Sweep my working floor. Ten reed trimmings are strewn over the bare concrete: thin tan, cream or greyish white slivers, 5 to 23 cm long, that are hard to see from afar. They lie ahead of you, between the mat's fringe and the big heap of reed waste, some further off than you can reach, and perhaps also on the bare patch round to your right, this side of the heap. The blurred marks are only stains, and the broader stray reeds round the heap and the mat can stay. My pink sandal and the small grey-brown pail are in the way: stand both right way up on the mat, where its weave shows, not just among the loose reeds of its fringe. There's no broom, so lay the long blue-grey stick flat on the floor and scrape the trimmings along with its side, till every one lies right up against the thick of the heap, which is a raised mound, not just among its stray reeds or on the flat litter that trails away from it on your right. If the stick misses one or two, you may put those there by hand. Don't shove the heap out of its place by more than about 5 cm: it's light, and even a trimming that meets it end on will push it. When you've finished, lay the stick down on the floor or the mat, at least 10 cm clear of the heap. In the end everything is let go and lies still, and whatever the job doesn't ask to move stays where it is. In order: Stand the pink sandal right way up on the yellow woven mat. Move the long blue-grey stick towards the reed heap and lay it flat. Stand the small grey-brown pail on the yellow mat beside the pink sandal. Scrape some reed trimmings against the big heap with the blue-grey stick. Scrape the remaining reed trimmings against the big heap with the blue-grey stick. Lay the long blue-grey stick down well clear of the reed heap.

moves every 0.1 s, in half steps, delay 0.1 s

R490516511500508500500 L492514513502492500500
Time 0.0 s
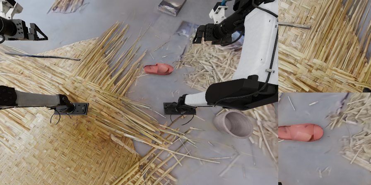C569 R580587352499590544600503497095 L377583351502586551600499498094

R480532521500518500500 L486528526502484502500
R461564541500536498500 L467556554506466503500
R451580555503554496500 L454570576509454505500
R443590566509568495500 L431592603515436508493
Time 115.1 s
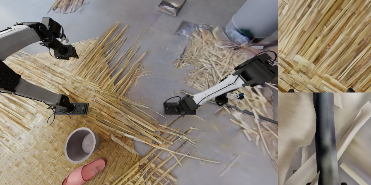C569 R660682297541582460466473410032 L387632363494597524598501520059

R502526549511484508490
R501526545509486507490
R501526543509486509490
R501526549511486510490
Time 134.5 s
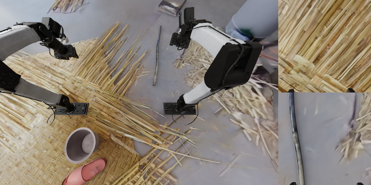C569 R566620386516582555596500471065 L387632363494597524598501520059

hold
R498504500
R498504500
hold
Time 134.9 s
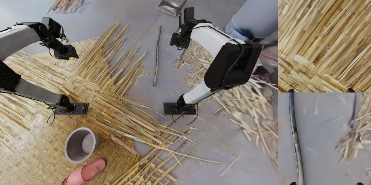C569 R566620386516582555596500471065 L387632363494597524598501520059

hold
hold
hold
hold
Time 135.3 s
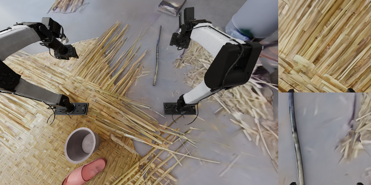C569 R566620386516582555596500471065 L387632363494597524598501520059

hold
hold
hold
hold
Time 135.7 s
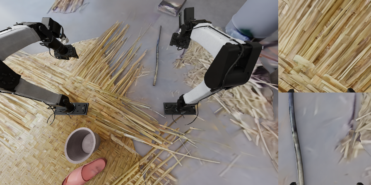C569 R566620386516582555596500471065 L387632363494597524598501520059

done
